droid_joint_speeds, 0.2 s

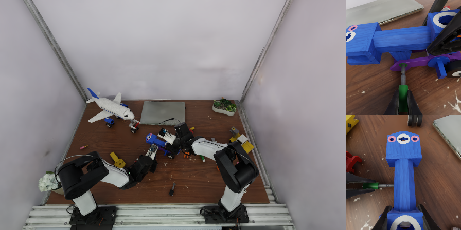R joints 31 100 54 -3 -22 -24, 331 -25 72, 32 63 -71, 90 -44 1, 36. L joints -54 102 27 40 -27 -9, 287 45 31, 80 -32 -50, -43 -89 -12, 13. Camera -120 -53 896, 63 -1 -78, -1 -100 1

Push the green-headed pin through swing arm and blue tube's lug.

[0.01, 0.00, -0.01, 0.02, 0.01, 0.03, 0.78, 0.04, 0.06, 0.08, -0.01, 0.03, 0.02, 0.89]
